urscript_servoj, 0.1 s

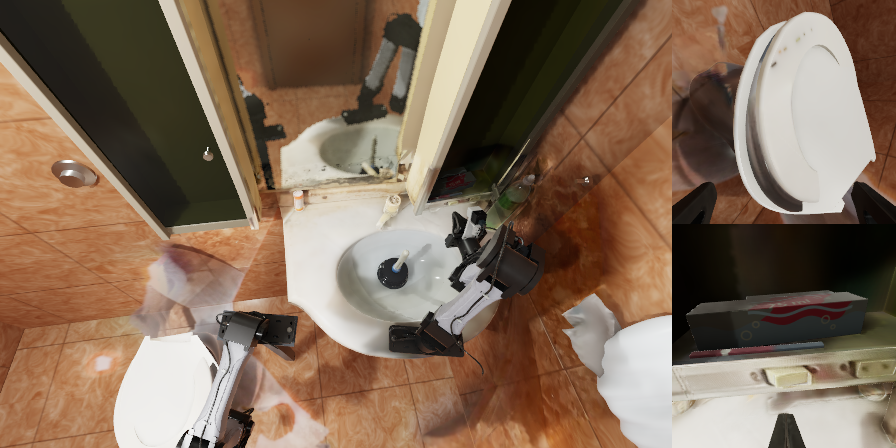R joints -35 109 17 82 -47 -7, 354 -318 102, 97 22 -11, 22 -98 -3, 0. L joints 168 187 76 43 44 -5, -281 409 -334, -9 74 -67, 32 66 68, 90. Camera -136 24 931, 46 2 -89, 7 -100 2
servoj([-0.6023, 1.8958, 0.2946, 1.4340, -0.8215, -0.1158]) # right
rq_move(255) # right
servoj([2.9357, 3.2663, 1.3232, 0.7494, 0.7701, -0.0888]) # left
rq_move(5) # left

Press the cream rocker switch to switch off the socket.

servoj([-0.5933, 1.9080, 0.2985, 1.4916, -0.8147, -0.0948]) # right
rq_move(254) # right
rq_move(6) # left
